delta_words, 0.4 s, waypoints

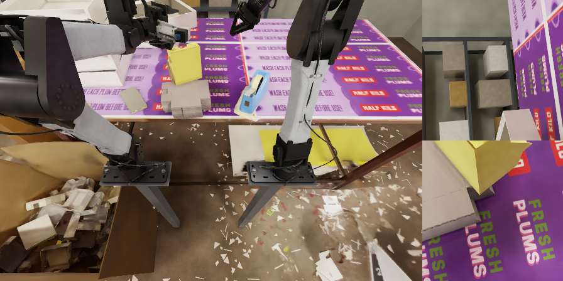R 78 289 646, -56 81 16, 22 -4 98, 31. L -112 273 638, 60 21 77, -7 98 -21, 70. Camera 557, 1 82 57, 100 -1 0

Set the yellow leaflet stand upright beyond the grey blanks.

R up 2 near 1 tipaway 0 close 1 L left 21 up 12 near 6 tipnear 16 ccw 9 tipright 5 open 1
